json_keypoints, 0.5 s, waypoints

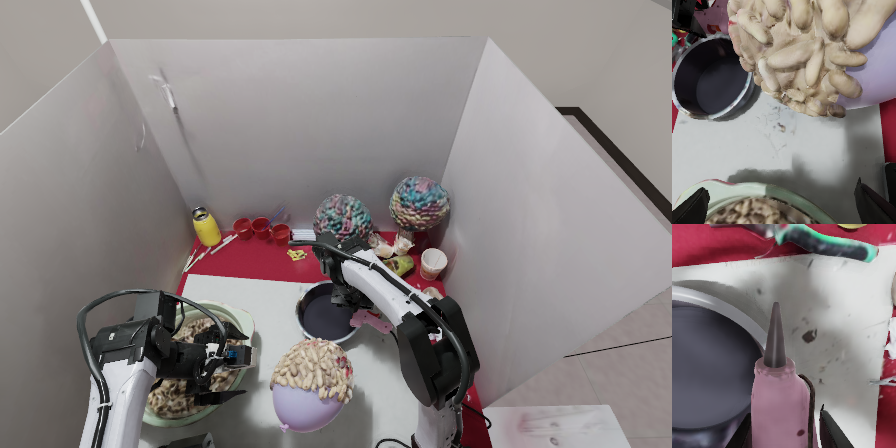R 327 -105 104, 13 -26 -96, -21 -95 23, 39. L 158 147 193, 16 -65 -75, -98 -2 -20, 91. Camera -60 -24 861, 65 -3 -76, -3 -100 1
{"right": {"points": [312.1, -73.5, 218.3, 333.6, -76.9, 96.7, 321.1, -133.0, 110.4]}, "left": {"points": [138.5, 224.0, 282.8, 103.9, 145.5, 182.1, 212.6, 147.7, 204.3]}}

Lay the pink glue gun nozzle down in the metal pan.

{"right": {"points": [319.4, 13.9, 187.0, 330.1, -13.3, 67.4, 335.0, -61.9, 91.3]}, "left": {"points": [138.5, 224.0, 282.7, 103.5, 145.6, 182.0, 213.0, 147.7, 204.3]}}
